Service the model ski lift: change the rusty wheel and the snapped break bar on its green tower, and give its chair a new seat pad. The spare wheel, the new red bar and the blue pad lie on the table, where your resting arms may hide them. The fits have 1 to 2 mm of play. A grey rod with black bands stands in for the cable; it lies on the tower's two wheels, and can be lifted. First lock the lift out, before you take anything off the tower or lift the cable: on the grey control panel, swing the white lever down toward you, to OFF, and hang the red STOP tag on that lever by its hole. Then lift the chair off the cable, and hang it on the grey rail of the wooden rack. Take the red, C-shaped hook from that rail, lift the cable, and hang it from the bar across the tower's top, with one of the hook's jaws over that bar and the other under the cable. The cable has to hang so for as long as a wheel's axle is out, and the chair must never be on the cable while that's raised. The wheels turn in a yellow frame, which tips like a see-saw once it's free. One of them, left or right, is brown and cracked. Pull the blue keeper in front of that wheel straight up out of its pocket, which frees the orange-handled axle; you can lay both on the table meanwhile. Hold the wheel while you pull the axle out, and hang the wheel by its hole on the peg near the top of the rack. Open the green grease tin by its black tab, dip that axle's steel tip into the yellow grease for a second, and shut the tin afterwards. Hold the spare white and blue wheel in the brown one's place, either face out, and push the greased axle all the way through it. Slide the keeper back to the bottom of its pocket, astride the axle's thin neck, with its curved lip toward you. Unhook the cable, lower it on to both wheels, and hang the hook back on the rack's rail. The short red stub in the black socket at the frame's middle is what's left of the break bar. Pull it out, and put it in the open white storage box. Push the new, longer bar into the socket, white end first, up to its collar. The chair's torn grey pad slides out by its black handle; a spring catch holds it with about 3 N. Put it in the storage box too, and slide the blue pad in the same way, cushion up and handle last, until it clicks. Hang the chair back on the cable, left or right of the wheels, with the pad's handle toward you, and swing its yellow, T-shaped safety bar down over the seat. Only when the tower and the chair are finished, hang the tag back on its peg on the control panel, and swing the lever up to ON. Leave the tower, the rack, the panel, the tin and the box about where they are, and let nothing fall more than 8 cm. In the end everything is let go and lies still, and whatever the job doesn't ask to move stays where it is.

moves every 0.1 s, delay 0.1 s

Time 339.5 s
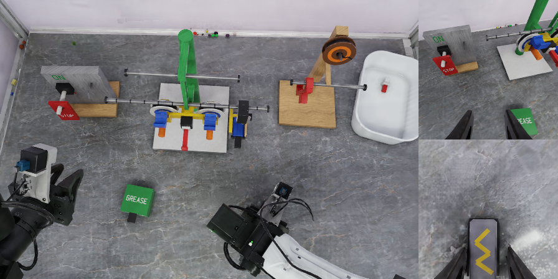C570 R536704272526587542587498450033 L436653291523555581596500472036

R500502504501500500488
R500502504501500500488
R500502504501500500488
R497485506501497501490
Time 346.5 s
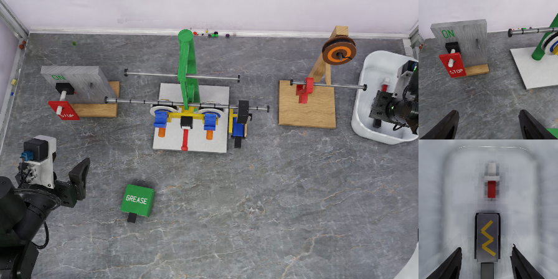C570 R616691342516585550596500471050 L428667303515548586598500483070

R475421484512491499500 L470503535519488501500
R464445464511487499500 L470502533519488501500
R455464450511484500500 L471502532519489501500
R451472444512483500500 L471506531516489500500
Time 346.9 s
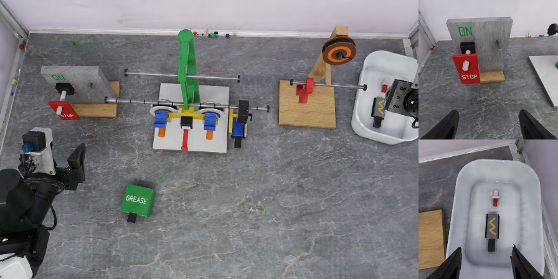C570 R609673334512579560598501479050 L421675313507540592600501492070

R453467448515483500500 L471510531513489500500
R455461452517483499500 L480509530510492500500
R455461452517483500500 L489504531508495500500
R455466448515483500500 L493494533508497501500
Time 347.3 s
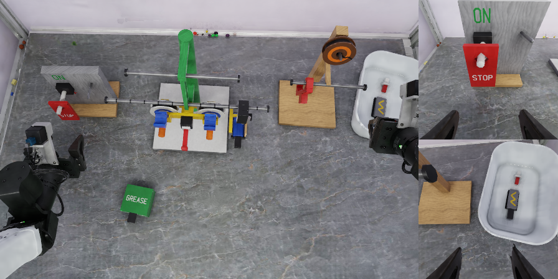C570 R594667315501572569600503495050 L416684321501537593600499499070

R455472445513483501500 L496492532507497501500
R455475444512484500500 L496498529505498500500
R456477444512484500500 L496504527503498500500
R460479448511486501500 L494507524501497500500
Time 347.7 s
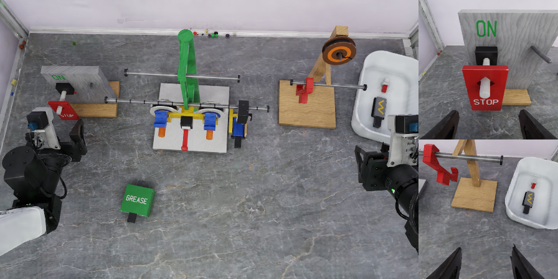C570 R580658299490561578599502511050 L415684330500533594600500500070

R465481453510487501500 L494506522501497500500
R475487465506491501500 L496503514
R482493474503494501500 L498502508
R491500484 L501493504503500501500
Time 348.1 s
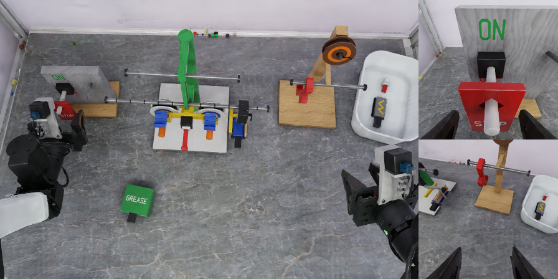C570 R571651289481552583597499523050 L414685335499533595600500501070

R495504490 L503483504505502503500
R501506496 L503483504505502502500
R503506500499501500500 L502484504505501502500
R503505500 L502486503504501502500
